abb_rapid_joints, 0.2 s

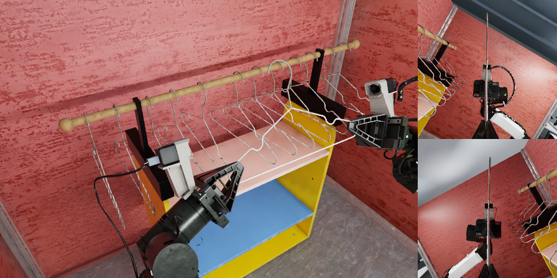R joints 2 90 99 50 -63 86, 324 -136 611, 20 90 38, 88 0 -47, 2. L joints -3 91 103 44 65 -86, 326 135 616, 19 -92 34, -86 1 51, 2. Camera -2 351 952, 73 -37 -57, -47 -88 -3
T_ROB_R: MoveAbsJ [2.4,90.1,98.6,50.1,-63.1,86.3], vmax, fine, tool0;
T_ROB_R: g_MoveTo 1.9;
T_ROB_L: MoveAbsJ [-2.6,90.7,102.8,44.0,65.4,-86.3], vmax, fine, tool0;
T_ROB_L: g_MoveTo 1.9;

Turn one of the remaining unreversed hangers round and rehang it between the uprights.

T_ROB_R: MoveAbsJ [2.4,90.1,98.6,50.1,-63.1,86.2], vmax, fine, tool0;
T_ROB_R: g_MoveTo 0.0;
T_ROB_L: MoveAbsJ [-2.4,90.0,101.4,43.9,64.1,-86.0], vmax, fine, tool0;
T_ROB_L: g_MoveTo 0.0;
